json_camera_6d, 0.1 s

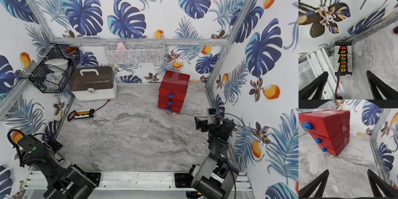R 333 113 836, -15 -48 87, 99 -13 10, 92. L -554 299 744, -45 35 82, 48 -68 55, 92. Camera 872, 0 -63 -78
{"right": {"position": [0.333, 0.113, 0.836], "rotation": [-0.062, -0.870, -0.489, 0.986, -0.129, 0.104], "gripper": 0.092}, "left": {"position": [-0.554, 0.299, 0.744], "rotation": [-0.752, -0.644, -0.142, 0.478, -0.681, 0.554], "gripper": 0.092}}

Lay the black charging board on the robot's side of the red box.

{"right": {"position": [0.333, 0.112, 0.836], "rotation": [-0.063, -0.869, -0.490, 0.986, -0.130, 0.103], "gripper": 0.093}, "left": {"position": [-0.553, 0.305, 0.736], "rotation": [-0.754, -0.644, -0.133, 0.490, -0.684, 0.540], "gripper": 0.093}}
